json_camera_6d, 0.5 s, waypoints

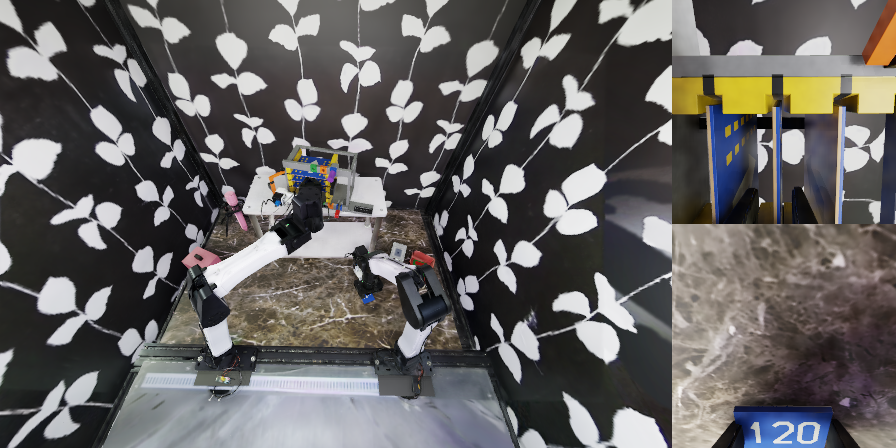R 127 291 924, 1 70 72, 93 -27 25, 49. L -85 -140 726, -12 -77 63, 1 -64 -77, 20. Camera 908, 2 -64 -77
{"right": {"position": [0.127, 0.291, 0.924], "rotation": [-0.368, -0.665, 0.650, 0.930, -0.273, 0.248], "gripper": 0.049}, "left": {"position": [-0.085, -0.140, 0.726], "rotation": [-0.993, 0.087, -0.086, 0.011, -0.635, -0.772], "gripper": 0.020}}

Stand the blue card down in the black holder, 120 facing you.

{"right": {"position": [0.127, 0.271, 0.898], "rotation": [-0.368, -0.665, 0.650, 0.930, -0.273, 0.248], "gripper": 0.007}, "left": {"position": [-0.087, -0.137, 0.720], "rotation": [-0.991, 0.093, -0.093, 0.013, -0.636, -0.771], "gripper": 0.020}}
